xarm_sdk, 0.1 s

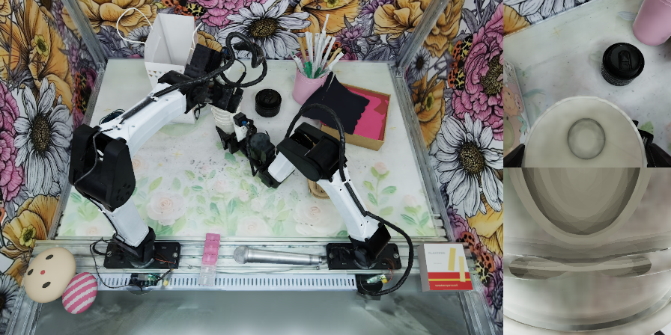R 421 84 49, 80 60 -3, 60 -80 0, 73. L 421 88 197, 60 -30 -74, -45 -89 -1, 93. Camera -183 24 889, 46 -2 -89, 0 -100 2
right.set_servo_cartesian([420.5, 84.4, 48.8, 175.6, -88.1, 41.6])
right.set_gripper_position(659)
left.set_servo_cartesian([421.4, 88.2, 196.9, -179.3, -42.3, -27.3])
left.set_gripper_position(843)

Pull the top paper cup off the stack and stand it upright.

right.set_gripper_position(635)
left.set_servo_cartesian([423.4, 88.2, 196.8, -179.9, -42.5, -27.1])
left.set_gripper_position(848)
